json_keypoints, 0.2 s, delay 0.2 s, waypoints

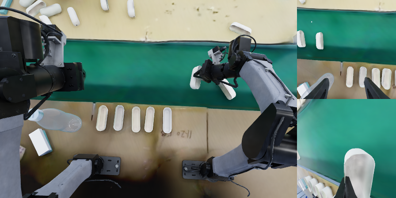R 395 -180 78, 22 54 -81, -18 -80 -58, 0. L 276 242 297, 48 4 -88, 7 -100 -1, 59. Camera 103 16 702, 27 1 -96, 5 -100 0
{"right": {"points": [368.3, -245.1, 175.3, 397.0, -172.3, 83.8, 393.4, -188.2, 72.2]}, "left": {"points": [218.7, 237.1, 402.2, 279.1, 202.1, 296.8, 273.6, 281.2, 297.3]}}

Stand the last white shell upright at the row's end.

{"right": {"points": [273.3, -173.1, 202.9, 294.4, -135.3, 90.5, 292.6, -154.6, 85.5]}, "left": {"points": [219.4, 237.3, 401.8, 279.4, 201.7, 296.3, 273.7, 281.6, 296.4]}}
